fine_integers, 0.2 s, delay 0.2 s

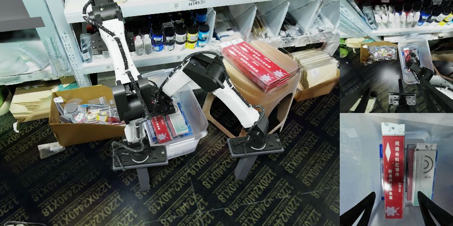R 288 130 187, 31 6 -95, 20 -98 1, 86. L 274 277 612, 48 2 -88, 2 -100 -1, 94. Camera -499 177 1250, 59 -7 -80, -12 -99 0
28786,13003,18710,-30602,-3180,-5038,8597,27388,27743,61178,-30330,-323,-7675,9400

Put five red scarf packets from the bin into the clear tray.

28866,13738,17139,-30519,-3083,-5186,8502,27386,27742,61179,-30330,-322,-7675,9400
